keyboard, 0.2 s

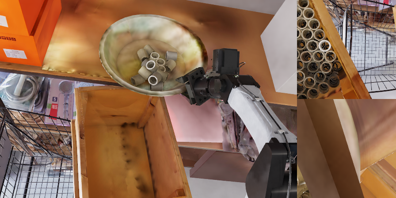R 218 669 500, -45 75 49, 47 66 -59, 47. L -358 530 235, -1 90 43, 100 -2 6, 92. Camera 720, 14 83 54, 99 -16 0

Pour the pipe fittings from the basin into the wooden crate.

R> x44
